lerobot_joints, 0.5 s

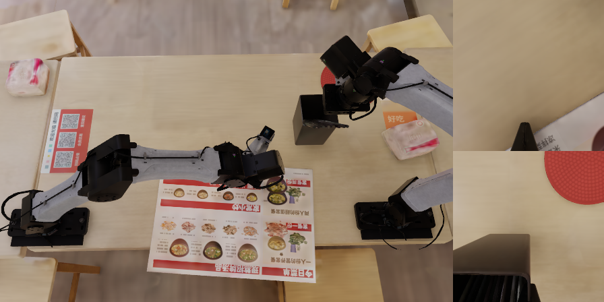R joints 38 84 72 -66 7 37, 246 -286 154, 24 3 -97, 0 -100 -3, 2. L joints -82 142 115 -43 -25 -42, 153 -87 14, 47 -26 -85, -56 -83 -6, 0. Camera -187 -6 940, 38 -1 -93, -2 -100 0
{"right_j1.pos": 38.1, "right_j2.pos": 83.8, "right_j3.pos": 72.0, "right_j4.pos": -66.0, "right_j5.pos": 7.3, "right_j6.pos": 37.2, "right_grip.pos": 2, "left_j1.pos": -81.6, "left_j2.pos": 142.0, "left_j3.pos": 115.3, "left_j4.pos": -42.6, "left_j5.pos": -24.9, "left_j6.pos": -42.3, "left_grip.pos": 0}

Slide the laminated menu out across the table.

{"right_j1.pos": 38.1, "right_j2.pos": 83.8, "right_j3.pos": 72.0, "right_j4.pos": -66.0, "right_j5.pos": 7.3, "right_j6.pos": 37.2, "right_grip.pos": 0, "left_j1.pos": -83.1, "left_j2.pos": 133.4, "left_j3.pos": 110.6, "left_j4.pos": -44.9, "left_j5.pos": -21.8, "left_j6.pos": -41.8, "left_grip.pos": 16}
